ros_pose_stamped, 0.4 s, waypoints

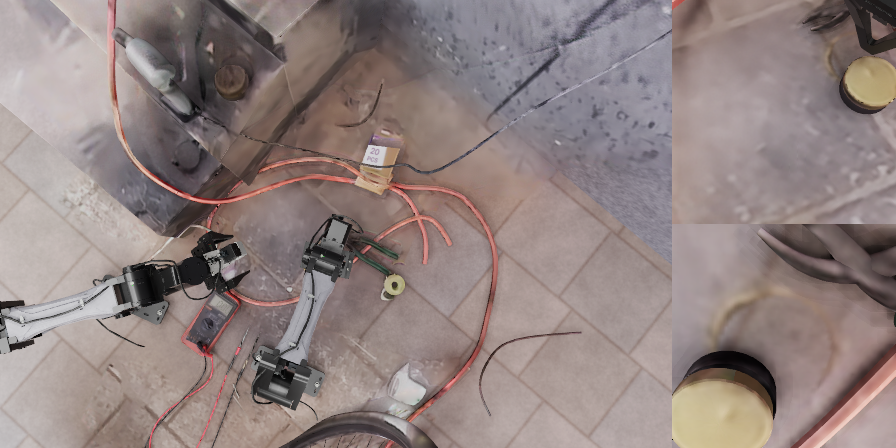R 327 -216 87, 3 0 -100, 18 -98 0, 80. L 246 -13 191, 53 -45 -72, -65 -76 0, 91. Camera 339 -234 1205, 7 3 -100, 41 -91 0
right_pose: {position: {x: 0.3266, y: -0.2159, z: 0.0875}, orientation: {x: -0.996, y: -0.092, z: -0.016, w: 0.000}}
right_gripper: {position: 0.0801}
left_pose: {position: {x: 0.2458, y: -0.0127, z: 0.1914}, orientation: {x: 0.869, y: -0.323, z: 0.352, w: 0.128}}
left_gripper: {position: 0.0913}

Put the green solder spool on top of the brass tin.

right_pose: {position: {x: 0.3365, y: -0.3854, z: 0.1091}, orientation: {x: -0.993, y: -0.121, z: 0.003, w: 0.002}}
right_gripper: {position: 0.0797}
left_pose: {position: {x: 0.2457, y: -0.0125, z: 0.1912}, orientation: {x: 0.870, y: -0.323, z: 0.351, w: 0.128}}
left_gripper: {position: 0.0920}
